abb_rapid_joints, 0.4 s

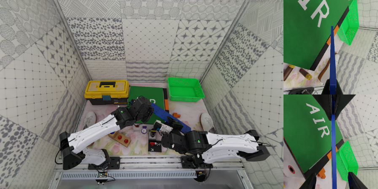R joints 86 64 60 -54 63 -5, 167 -84 273, 90 18 -40, 44 -43 79, 49. L joints -57 74 74 -38 -10 -97, 233 2 285, 55 -57 -61, 44 -43 79, 5. Camera -132 80 886, 63 -2 -77, -1 -100 2
T_ROB_R: MoveAbsJ [86.4,63.7,60.2,-53.8,62.6,-5.3], vmax, fine, tool0;
T_ROB_R: g_MoveTo 49.1;
T_ROB_L: MoveAbsJ [-57.3,74.3,74.1,-37.8,-10.3,-97.0], vmax, fine, tool0;
T_ROB_L: g_MoveTo 5.0;

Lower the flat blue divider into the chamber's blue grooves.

T_ROB_R: MoveAbsJ [86.4,63.7,60.2,-53.6,62.6,-5.4], vmax, fine, tool0;
T_ROB_R: g_MoveTo 6.7;
T_ROB_L: MoveAbsJ [-57.3,74.4,74.1,-37.8,-10.3,-97.0], vmax, fine, tool0;
T_ROB_L: g_MoveTo 0.0;
